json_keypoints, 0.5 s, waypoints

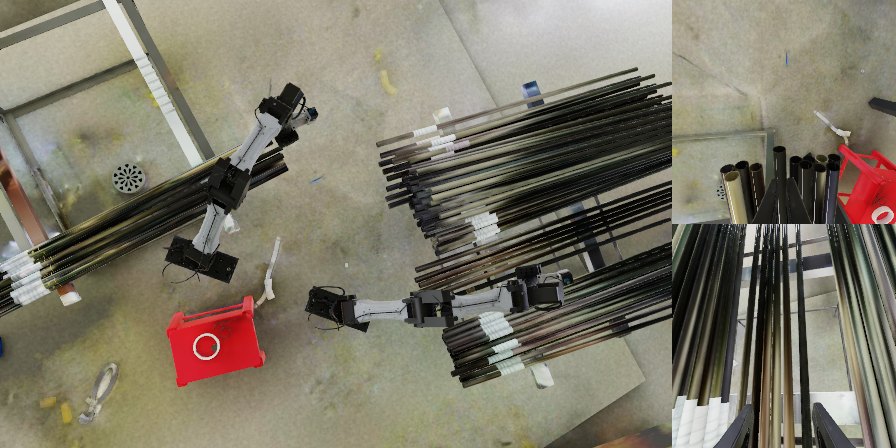R 302 -735 172, 55 -46 -70, -76 -62 -20, 44. L 443 119 71, 3 -19 -98, -68 -73 11, 8. Camera 5 24 1647, 15 -9 -98, 34 -93 14
{"right": {"points": [235.8, -679.8, 256.0, 326.5, -714.9, 178.7, 277.6, -754.5, 165.9]}, "left": {"points": [438.4, 141.7, 189.0, 433.1, 109.3, 72.7, 452.0, 129.5, 69.6]}}

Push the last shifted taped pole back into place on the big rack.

{"right": {"points": [234.7, -677.9, 259.7, 325.5, -713.6, 182.7, 276.3, -753.5, 170.2]}, "left": {"points": [459.7, 117.6, 130.2, 447.9, 97.2, 11.8, 465.9, 117.4, 9.6]}}
